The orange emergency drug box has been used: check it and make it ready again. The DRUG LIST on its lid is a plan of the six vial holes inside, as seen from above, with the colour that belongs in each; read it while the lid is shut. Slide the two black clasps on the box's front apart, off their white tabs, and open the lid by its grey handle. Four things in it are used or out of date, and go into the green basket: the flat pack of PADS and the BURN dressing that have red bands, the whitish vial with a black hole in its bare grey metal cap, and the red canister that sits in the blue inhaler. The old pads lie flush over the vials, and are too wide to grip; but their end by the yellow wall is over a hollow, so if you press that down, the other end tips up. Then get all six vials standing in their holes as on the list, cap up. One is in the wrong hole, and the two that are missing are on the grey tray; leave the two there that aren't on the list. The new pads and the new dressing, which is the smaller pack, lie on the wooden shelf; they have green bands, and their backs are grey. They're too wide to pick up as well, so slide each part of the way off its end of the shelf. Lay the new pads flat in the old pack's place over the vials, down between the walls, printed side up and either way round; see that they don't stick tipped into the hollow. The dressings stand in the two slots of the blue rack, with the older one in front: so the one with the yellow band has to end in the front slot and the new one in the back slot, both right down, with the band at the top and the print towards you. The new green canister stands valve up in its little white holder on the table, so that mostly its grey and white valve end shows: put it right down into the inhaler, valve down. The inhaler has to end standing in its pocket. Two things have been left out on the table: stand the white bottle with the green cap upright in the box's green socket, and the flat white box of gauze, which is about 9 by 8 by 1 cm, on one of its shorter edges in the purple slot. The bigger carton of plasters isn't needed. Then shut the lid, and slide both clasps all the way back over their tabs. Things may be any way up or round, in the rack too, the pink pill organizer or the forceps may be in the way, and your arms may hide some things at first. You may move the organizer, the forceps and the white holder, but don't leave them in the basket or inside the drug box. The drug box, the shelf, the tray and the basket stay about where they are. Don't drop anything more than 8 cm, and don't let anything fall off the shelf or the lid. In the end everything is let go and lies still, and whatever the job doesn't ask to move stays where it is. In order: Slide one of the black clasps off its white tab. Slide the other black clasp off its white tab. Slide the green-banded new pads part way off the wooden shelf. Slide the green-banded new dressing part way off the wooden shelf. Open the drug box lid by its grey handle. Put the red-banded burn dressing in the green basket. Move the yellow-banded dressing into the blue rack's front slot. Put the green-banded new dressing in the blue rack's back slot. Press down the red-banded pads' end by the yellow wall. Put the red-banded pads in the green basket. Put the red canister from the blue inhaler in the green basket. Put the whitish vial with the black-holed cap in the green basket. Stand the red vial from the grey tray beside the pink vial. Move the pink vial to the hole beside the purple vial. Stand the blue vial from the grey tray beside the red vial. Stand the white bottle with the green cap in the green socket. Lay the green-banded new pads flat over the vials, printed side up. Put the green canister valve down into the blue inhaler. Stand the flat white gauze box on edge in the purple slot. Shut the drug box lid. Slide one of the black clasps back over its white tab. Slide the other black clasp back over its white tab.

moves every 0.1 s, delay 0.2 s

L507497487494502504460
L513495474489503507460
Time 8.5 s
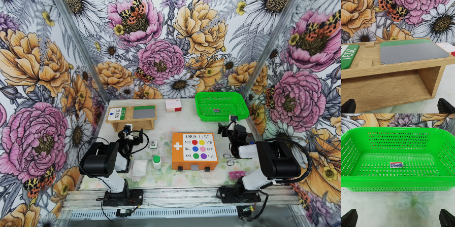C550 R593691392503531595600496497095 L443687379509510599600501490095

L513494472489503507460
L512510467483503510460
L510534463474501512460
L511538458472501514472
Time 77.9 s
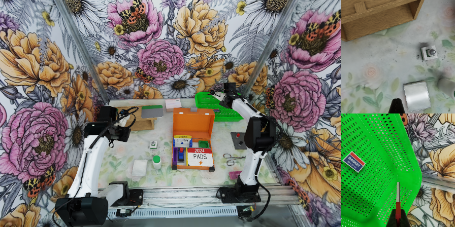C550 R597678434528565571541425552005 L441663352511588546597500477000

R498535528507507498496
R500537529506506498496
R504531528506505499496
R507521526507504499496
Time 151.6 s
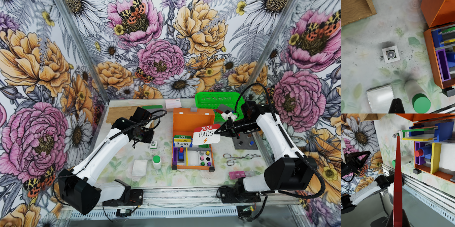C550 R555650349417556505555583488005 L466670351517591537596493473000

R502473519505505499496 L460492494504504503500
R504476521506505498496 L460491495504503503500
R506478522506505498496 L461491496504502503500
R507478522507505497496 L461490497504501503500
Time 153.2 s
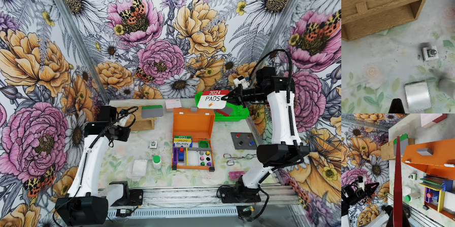C550 R562620378422553535557582502005 L441663352510588546597501477000

R518484531513506496496
R520481536515506496496
R522491541511506496496
R523504543506506497496
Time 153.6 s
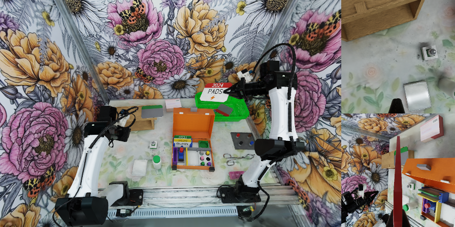C550 R566615386425550543558581508005 L441663352511588546597500477000

R525518540500506498496
R527525537496507498496
R521516526498506497496
R525514520499508497496
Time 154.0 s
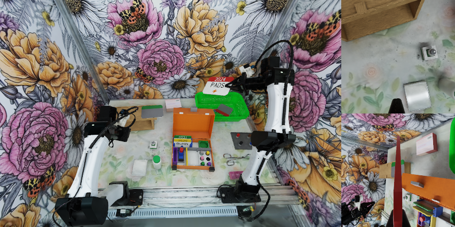C550 R572619399427551547559580505005 L441663352511588546597500477000

R529516516497509497496
R528511513499508497496
R531510516500509497496
R530518519497509498496
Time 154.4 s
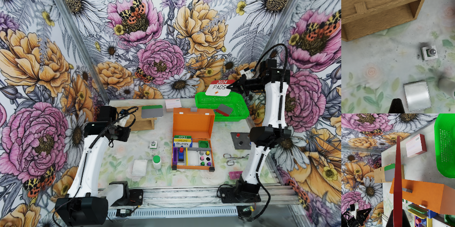C550 R578626404431555548560580495005 L441663352511588546597500477000

R525518518497508498496
R527526520494509499496
R528529521493509499496
R524523519495508499496
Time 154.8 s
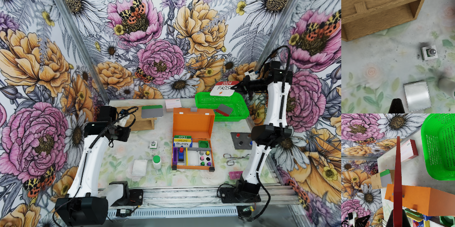C550 R585631407434557549559579486005 L441663352511588546597500477000

R526529520494508499496
R525530519493508499496
R520523516495507499496
R520530518493507499496
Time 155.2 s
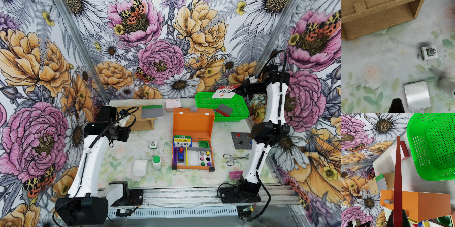C550 R590640411437561547556578474005 L441663352511588546597500477000

R520534517491508500496
R517526515494507499496
R517531515492507499496
R516536515490507500496
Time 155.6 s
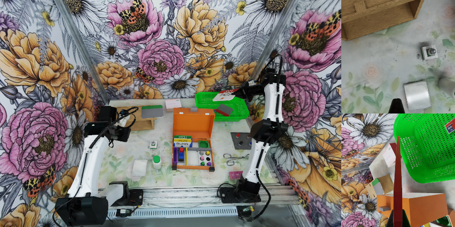C550 R593649414438565544553576462005 L441663352511588546597500477000

R514532514492506500496
R512537512490506500496
R510537510489506500496
R509530509492505499496
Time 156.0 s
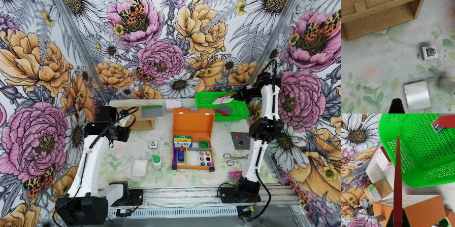C550 R595659417439569539550572451005 L441663352511588546597500477000

R509533515493505499496
R508530520496505498496
R508516526506505495496
R507504529514505492496
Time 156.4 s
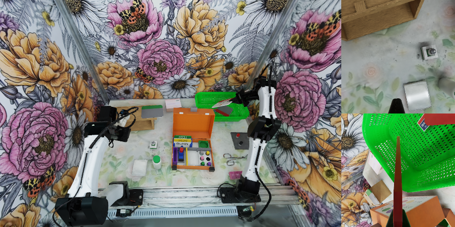C550 R597669420439571535546567442005 L441663352511588546597500477000

R502508524514504493496
R499503522515504492496
R496504522514503493496
R495508521512502494496
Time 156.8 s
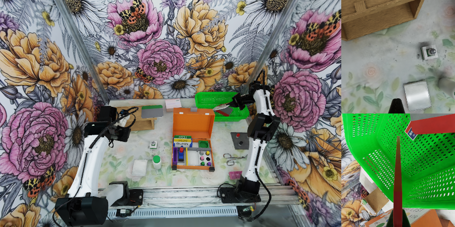C550 R596680423441573535545566439005 L441663352511588546597500477000

R496509519510501495496
R499500516510501496496
R501496515509501496496
R501497513508501496496
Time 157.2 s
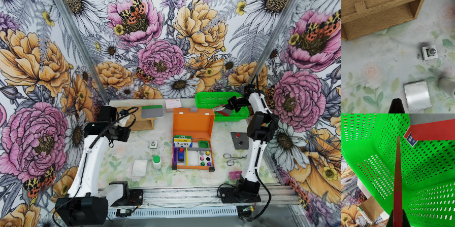C550 R593688425443573537545566440005 L441663352511588546597500477000

R499499511507501497496
R498502509506501497496
R498501508505501497496
R500499509506501497496
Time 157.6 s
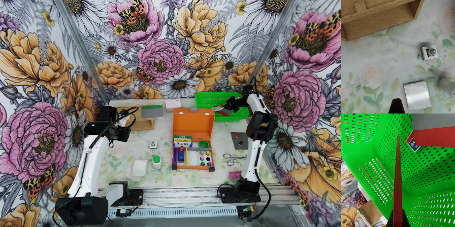C550 R592691427443572539545567441005 L441663352511588546597500477000

R500498509506501496496
R500500508505500497496
R500498508505500497496
R501496508505500497496
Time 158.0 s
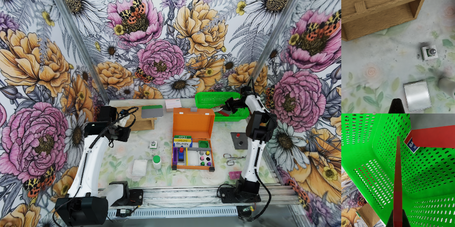C550 R591693428443572539545567441005 L441663352511588546597500477000

R502496507505501497496
R503497507505501497496
R503497506505500497496
R503496506505500497496
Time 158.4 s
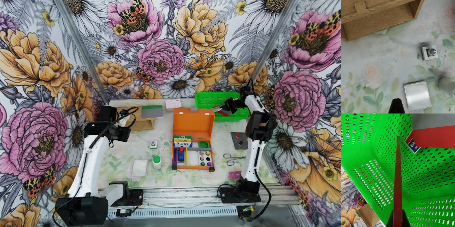C550 R590693428443572540545568441005 L441663352511588546597500477000

R502495505504500497496
R502495503503500498496
R501495502
R501495500
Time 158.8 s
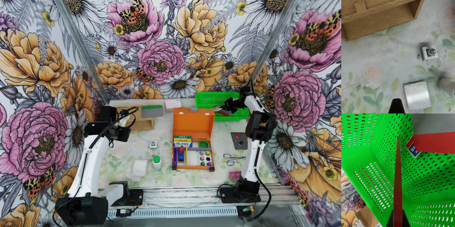C550 R591694429445572541546568443005 L441663352511588546597500477000

R500495500
R500495499
R500494500
R500494500
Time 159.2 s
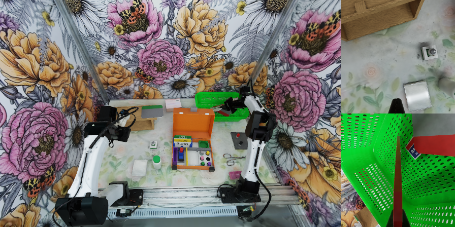C550 R591694430445572542546568443005 L441663352511588546597500477000

R500496500
R500498500
hold
hold
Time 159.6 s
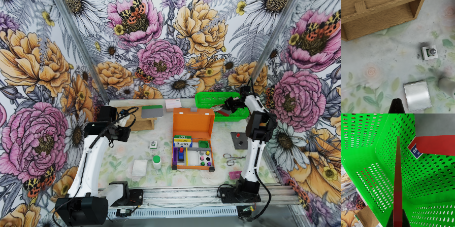C550 R591693430445572542546569444005 L441663352511588546597500477000

R500499500500500500534
R500499500500500500534
R500499500500500500523
hold
